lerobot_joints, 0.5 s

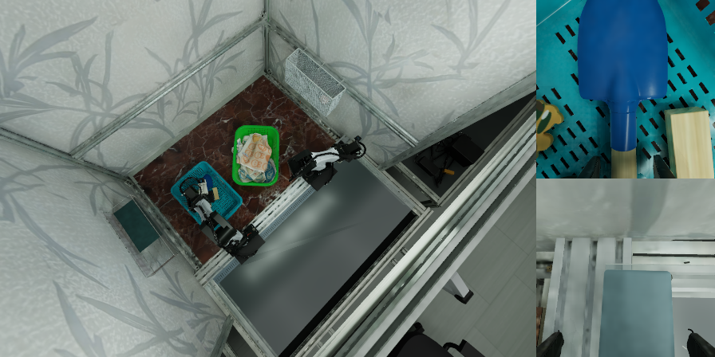R joints -111 42 14 -25 -13 -17, -39 -516 55, 1 -63 -77, -100 -1 -1, 83. L joints 4 95 49 -23 14 34, 333 283 24, 32 -22 -92, -54 -84 2, 35. Camera -67 167 1302, 17 -16 -97, -68 -73 0
{"right_j1.pos": -110.7, "right_j2.pos": 41.7, "right_j3.pos": 13.9, "right_j4.pos": -24.8, "right_j5.pos": -13.5, "right_j6.pos": -16.7, "right_grip.pos": 90, "left_j1.pos": 4.4, "left_j2.pos": 95.1, "left_j3.pos": 48.6, "left_j4.pos": -23.2, "left_j5.pos": 14.2, "left_j6.pos": 33.9, "left_grip.pos": 38}

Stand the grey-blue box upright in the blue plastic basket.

{"right_j1.pos": -110.3, "right_j2.pos": 43.9, "right_j3.pos": 13.0, "right_j4.pos": -20.8, "right_j5.pos": -12.1, "right_j6.pos": -15.3, "right_grip.pos": 90, "left_j1.pos": 11.8, "left_j2.pos": 68.5, "left_j3.pos": 49.4, "left_j4.pos": -43.2, "left_j5.pos": 12.3, "left_j6.pos": 22.1, "left_grip.pos": 39}
